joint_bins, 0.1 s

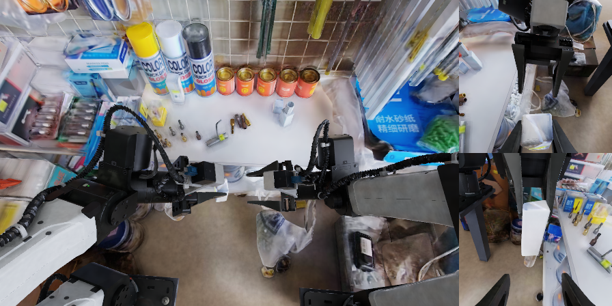R joints 11 99 26 17 -73 -67, 226 -22 56, -2 97 -24, 97 7 21, 55. L joints -13 64 24 -10 51 52, 210 47 102, 22 -85 -48, -98 -17 -14, 28. Camera 56 0 549, 46 6 -89, 7 -100 -3

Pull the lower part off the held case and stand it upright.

128 128 128 128 128 128 148 127 128 128 129 127 127 0
